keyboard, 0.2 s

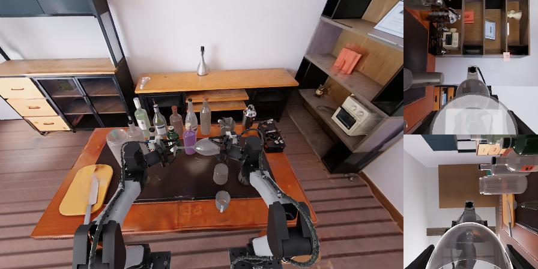R 38 558 478, -92 1 39, 0 100 -2, 75. L -110 555 464, 84 3 54, 2 -100 3, 70. Camera 872, 0 72 70, 100 0 0

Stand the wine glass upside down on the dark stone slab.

R> d1 w1 z18 L> a1 f1 x40
